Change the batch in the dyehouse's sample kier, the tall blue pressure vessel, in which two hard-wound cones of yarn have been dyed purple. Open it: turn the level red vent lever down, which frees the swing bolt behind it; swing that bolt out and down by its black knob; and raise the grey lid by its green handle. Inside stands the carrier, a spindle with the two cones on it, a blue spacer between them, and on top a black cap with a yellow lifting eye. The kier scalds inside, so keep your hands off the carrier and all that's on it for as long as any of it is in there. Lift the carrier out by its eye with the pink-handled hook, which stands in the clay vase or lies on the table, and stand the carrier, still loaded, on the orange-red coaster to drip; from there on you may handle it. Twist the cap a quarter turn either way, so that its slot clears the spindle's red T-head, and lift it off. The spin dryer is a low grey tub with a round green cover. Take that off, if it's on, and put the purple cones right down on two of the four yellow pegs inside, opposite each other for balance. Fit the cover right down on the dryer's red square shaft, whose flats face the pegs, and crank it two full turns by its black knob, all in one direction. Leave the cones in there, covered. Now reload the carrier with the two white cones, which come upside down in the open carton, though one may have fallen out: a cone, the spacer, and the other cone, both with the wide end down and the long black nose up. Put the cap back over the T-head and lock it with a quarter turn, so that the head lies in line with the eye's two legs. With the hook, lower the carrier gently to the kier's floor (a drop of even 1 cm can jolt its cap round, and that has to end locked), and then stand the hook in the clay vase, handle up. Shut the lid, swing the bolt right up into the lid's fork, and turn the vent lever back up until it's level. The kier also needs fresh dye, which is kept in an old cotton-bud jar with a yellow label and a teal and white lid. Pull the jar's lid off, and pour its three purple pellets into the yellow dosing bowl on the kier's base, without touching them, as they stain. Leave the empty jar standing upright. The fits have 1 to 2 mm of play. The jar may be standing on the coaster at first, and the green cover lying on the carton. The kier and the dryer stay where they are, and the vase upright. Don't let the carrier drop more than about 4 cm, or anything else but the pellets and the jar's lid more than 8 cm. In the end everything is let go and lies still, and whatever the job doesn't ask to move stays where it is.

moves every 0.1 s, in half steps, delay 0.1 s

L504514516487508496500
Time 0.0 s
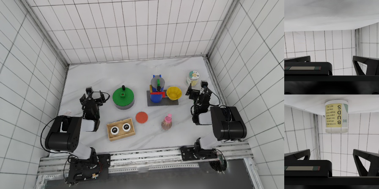C560 R589704384519513597402498520095 L420706373470521593404494471095

L508526531476514493500
L503520569468522484500
L501510599462526478500
L497502620461528474500
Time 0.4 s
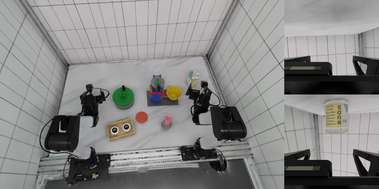C560 R589704384519513597402498520095 L419707380475530592403494476095

L500508623457530473500
L500514620455530471500
L498512616457530473500
L497508612461528474500
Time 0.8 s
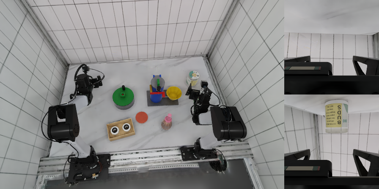C560 R589704384519513597402498520095 L416701404490544589401502487095

L497506606464528477500
L494514595469524480500
L493520582475520483500
L495522558483514488500
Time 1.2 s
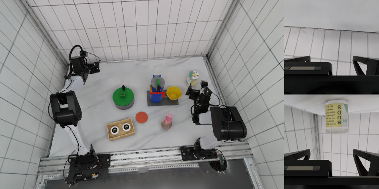C560 R589704384519513597402498520095 L413697425503554584401511497095

L497514545492510494500
L501508521496508496500
L500500511500506497500
hold
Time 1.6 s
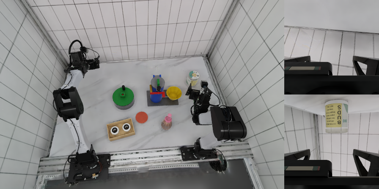C560 R589704384519513597402498520095 L412699432508557582401514500095

L499496504
L497496503
L499496504
L496496504
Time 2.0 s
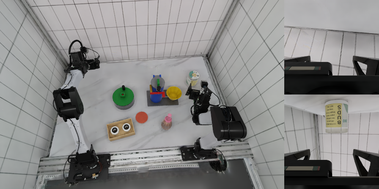C560 R589704384519513597402498520095 L413699432509557581401514500095

L496498504
hold
hold
hold
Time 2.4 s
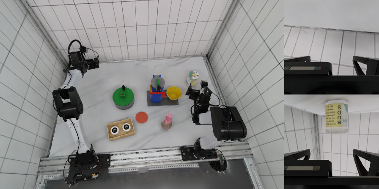C560 R589704384519513597402498520095 L412699433510557582401515501095

hold
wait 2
R493502513497488500500
R486506525496474499500
R489510547496460496500
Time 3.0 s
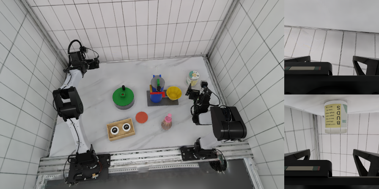C560 R589704384517514598402498518095 L412699433510557582401515502095

R499516562497450494500
R510542560497454494500
R515564550494462494500
R495554538499472496500
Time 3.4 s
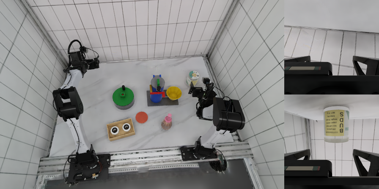C560 R593711393503519598400499503095 L412699433510557582401515502095

R483522537504480496500
R480488528510486496500
R486478520511490497500
R487484513509492497500
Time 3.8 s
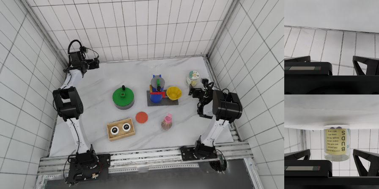C560 R594719397496524597400499496095 L412699433510557582401515502095

R489488508509494497500
R489488508507494499500
R489486508507496499500
R489484508507496499500
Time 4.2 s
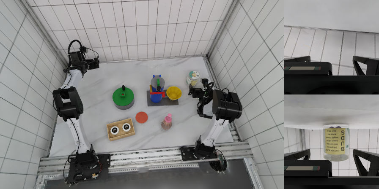C560 R593719397495523597400499495095 L412699433510557582401515502095

R491484508507496499500
R496486507507496499500
R497490506504498499500
R497496503
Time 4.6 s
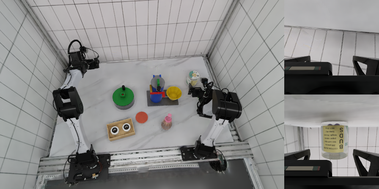C560 R592718398494521598400500494095 L412699433510557582401515502095

hold
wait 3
R501504507
R504508513501502499500
R501522535
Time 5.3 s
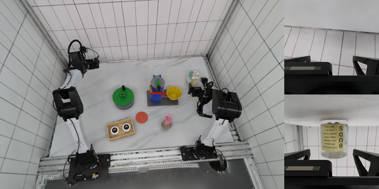C560 R592717399493520598400500493095 L412699433510557582401515502095

R499532548500504500500
R501524541
R504518535500504500500
R505512528
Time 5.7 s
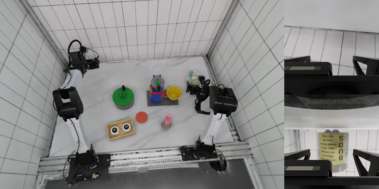C560 R591722405492520598400501492095 L412699433510557582401515502095

R505516531
R504518524
R504518518
R505514514
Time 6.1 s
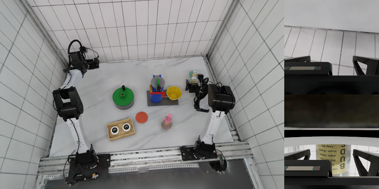C560 R591724410492520598400501492095 L412699433510557582401515502095

R504512516
R504510516499502501500
R504510516
R504512510
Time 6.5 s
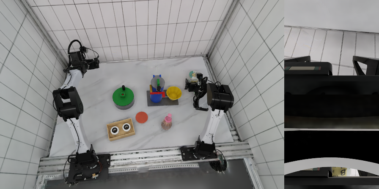C560 R590725413492519598400502492095 L412699433510557582401515502095

R504514504
R503514500
R501512499
R501512499
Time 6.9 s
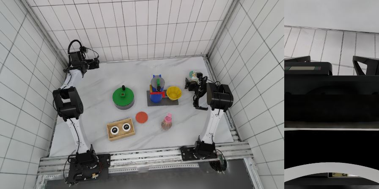C560 R590725414492518598400502492095 L412699433510557582401515502095

R501512499
R504512499
R504512499
R504508499
R503506497
hold
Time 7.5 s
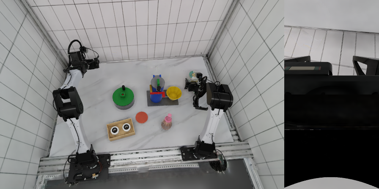C560 R590726414492520598400501492095 L412699433510557582401515502095

hold
hold
R500500500500500500474
R500500500500500500474
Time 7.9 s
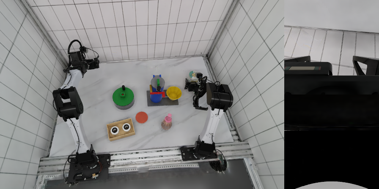C560 R591726414493520598400501492089 L412699433510557582401515502095

R500500500500500500486
hold
hold
hold
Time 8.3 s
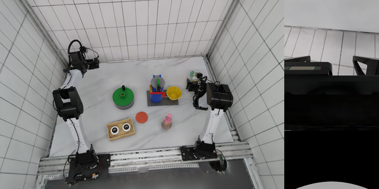C560 R591726414493520598400501493073 L412699433510557582401515502095

R500500500500500500506
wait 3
R499492496497500500500 L528492489500512500500
R496486493493498501500 L557486478501522499500
R485462481490490501500 L593474452504538499500
R472438468489480503500 L624458427504552499500
R444412437494460503500 L641428413510562499500
R423398413501440501500 L644408410514566497500
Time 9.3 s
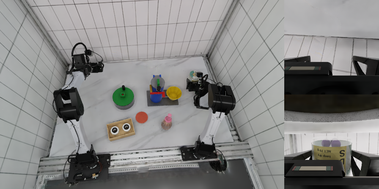C560 R588722411488525596401498488073 L423701426522559577402516515095

R407410390501430501500 L643416403513568499500
R403422380499426501500 L643438397507568499500
R394436374497424503500 L641456393504566499500
R393442370497424503500 L642462390501566499500
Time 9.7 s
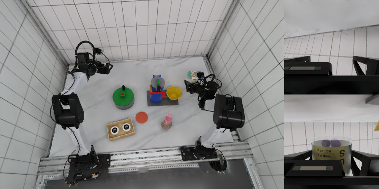C560 R576706397461523589408497461073 L444688415544554572411513544095

R390448364497422503500 L640458389504566499500
R387450361497422503500 L637450389506566497500
R390456361500424503500 L636446387509566497500
R394464360500426503500 L633444387509566497500
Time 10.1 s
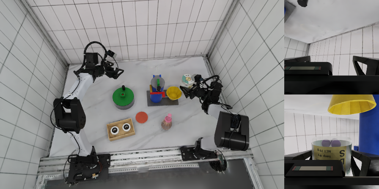C560 R561694380434521572426498433073 L465682402563552557429510569095

R407476376500436500500 L632454389506566497500
R421482393501446499500 L630458393504566499500
R444488426501462499500 L629458391503566497500
R461490451503472500500 L627466390503564497500
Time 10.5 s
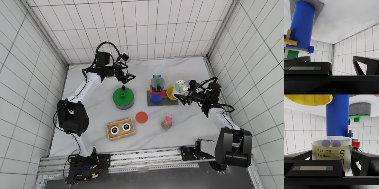C560 R549689366418521553446500416073 L484678390576552540450507586095

R479492470501482501500 L625482387499564499500
R486488480503486503500 L623498389494564500500
R490486484504488501500 L622502390491564503500
R492484486504490501500 L618500388491564503500
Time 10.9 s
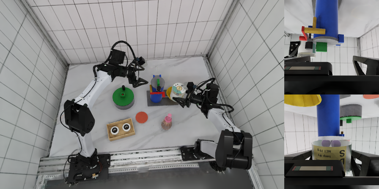C560 R545690361414522547452499412073 L508670375585550515482500598095

R492484486504490501500 L616496396494560500500
R492486486503490503500 L613496401497556500500
R492486489504492501500 L587504429496538499500
R494488491504494501500 L563512456494522497500
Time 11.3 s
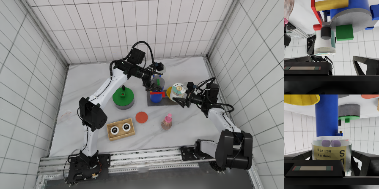C560 R545689360413521545454500411073 L529667363586550494510494599095

R496492493 L526518472489510500500
R497498497 L507514490490506498500
L502508493490504498500
L500504492493504498500
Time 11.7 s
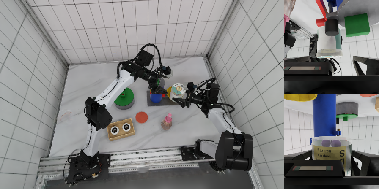C560 R544687359412520543457501410073 L534669359585551489516495599095

L500504492493504498500
L499504490493504498500
L499504490493504498500
L500504492493504498500
L500504492493504498500
L499506493493502498500
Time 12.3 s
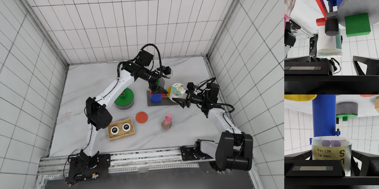C560 R544687359412520543457501410073 L535669359586550488517495598095

L497504494
L499502496
L497502497
hold
